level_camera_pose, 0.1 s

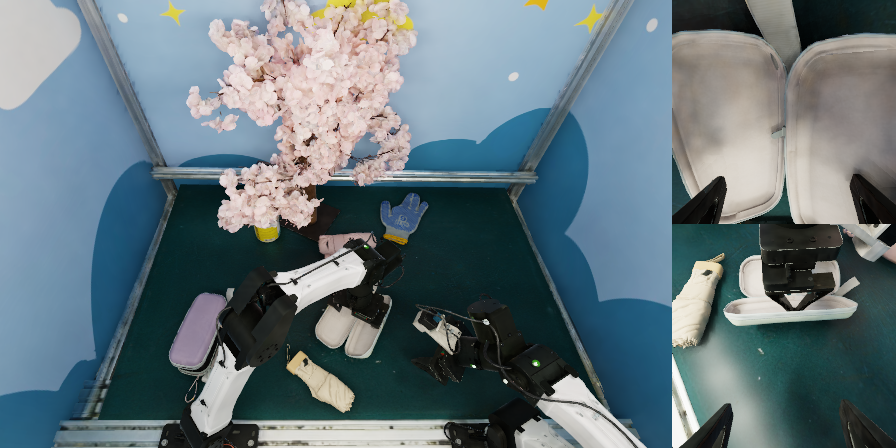R 214 771 289, -60 71 36, 51 0 86, 79. L 76 835 388, 2 100 -2, 88 -3 -47, 89. Camera 891, 2 78 63, 100 -3 0
R554693322440571536551500586079 L519709347502600498588497453089

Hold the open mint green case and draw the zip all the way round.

R554693322440571536551500586080 L518714347499600499588500453089
